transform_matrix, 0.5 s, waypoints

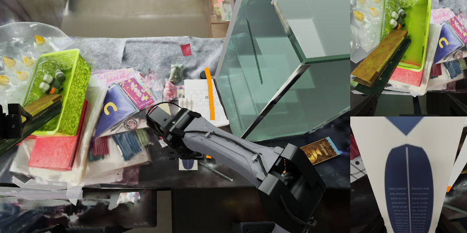R 252 -55 61, 4 -14 -99, -7 -99 14, 59. L 276 361 316, 46 1 -89, 1 -100 0, 92. Camera 74 -8 773, 40 -1 -92, -3 -100 0
right matrix: 0.996 -0.072 0.043 0.252 -0.065 -0.988 -0.142 -0.055 0.053 0.139 -0.989 0.061; gripper: 0.059
left matrix: 0.888 0.007 0.459 0.276 0.004 -1.000 0.006 0.361 0.459 -0.004 -0.888 0.316; gripper: 0.092

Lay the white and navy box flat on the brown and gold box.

right matrix: 0.882 -0.471 0.011 0.104 -0.470 -0.882 -0.027 -0.091 0.022 0.018 -1.000 0.099; gripper: 0.052
left matrix: 0.878 0.108 0.466 0.281 0.096 -0.994 0.051 0.359 0.468 -0.001 -0.883 0.313; gripper: 0.086
